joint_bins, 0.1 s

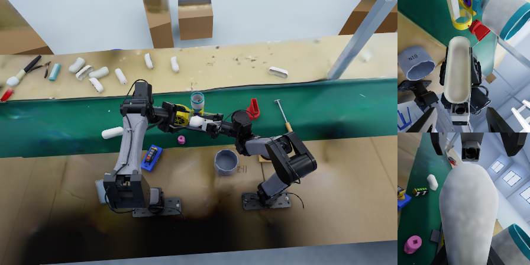R joints 23 87 28 55 -42 -44, 306 29 177, 41 91 -6, 72 -28 63, 35. L joints -3 76 76 -67 51 -67, 268 89 257, 20 -78 -60, 73 -29 62, 55. Camera -193 49 982, 48 -1 -88, -6 -100 -2

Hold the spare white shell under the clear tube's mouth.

128 129 128 130 127 128 0 128 127 127 129 128 127 154
